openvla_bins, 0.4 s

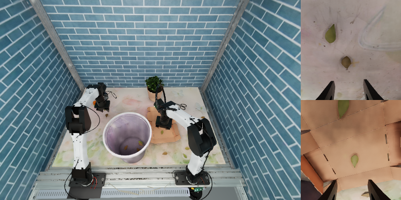R 84 193 889, -5 62 78, 98 19 -9, 48. L -348 83 989, 0 63 78, 100 -2 2, 43. Camera 883, 2 -64 -77

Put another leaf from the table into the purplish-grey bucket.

128 131 132 128 128 128 133 128 131 132 128 128 128 122
